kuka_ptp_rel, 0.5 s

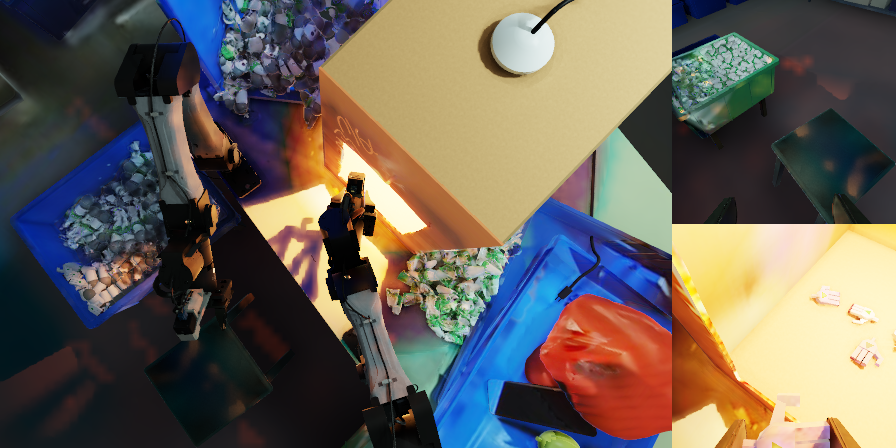R joints 71 83 45 -2 23 14, 190 37 131, 60 53 -60, 70 -71 6, 46. L joints -125 70 35 10 0 0, -219 -4 173, -51 -74 -44, -82 57 -1, 55. Camera 79 -42 974, 4 6 -100, 80 -60 0

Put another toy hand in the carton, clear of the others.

R: PTP_REL {A1 -5.41, A2 10.58, A3 5.03, A4 4.57, A5 2.96, A6 5.72}
R: GRIP(40.7)
L: GRIP(55.2)
